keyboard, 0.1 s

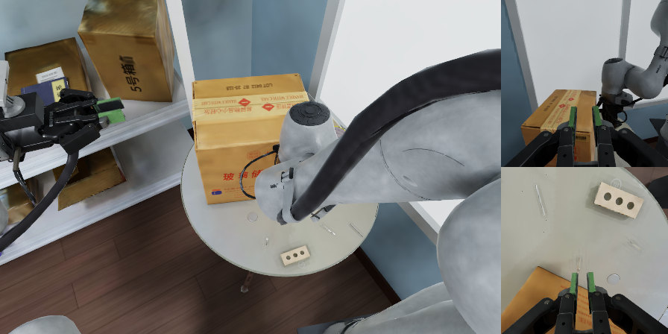R 106 745 374, 1 100 0, -75 1 -66, 16. L -231 418 389, 95 0 31, 31 0 -95, 25. Camera 838, 1 84 55, 100 -1 0

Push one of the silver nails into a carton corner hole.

R> f5 w2
